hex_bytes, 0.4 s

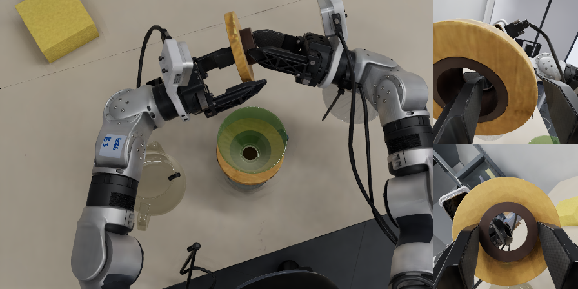R 50 698 328, -97 -19 17, 0 67 74, 48. L 45 688 294, 93 -19 32, 27 -26 -93, 51. Camera 925, 0 96 27, 100 0 0

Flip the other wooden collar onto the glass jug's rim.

8007FC804800800800F2B8097FF7FF7F381680FE44
